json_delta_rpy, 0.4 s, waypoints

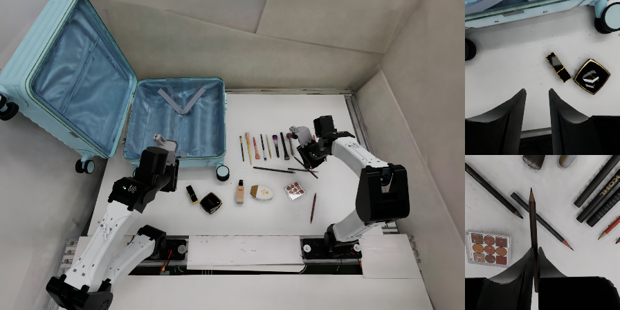R 308 -253 72, 28 26 -92, 62 -79 -3, 6. L 198 248 189, 66 -11 -74, -18 -98 -1, 28. Camera -168 40 965, 51 0 -86, -1 -100 0

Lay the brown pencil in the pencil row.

{"right": {"position": {"x": 98.8, "y": -108.2, "z": 10.1}, "rotation": {"roll": 0.0, "pitch": -2.5, "yaw": -29.9}, "grip": 0.00}, "left": {"position": {"x": -0.1, "y": 0.0, "z": -0.2}, "grip": 0.30}}
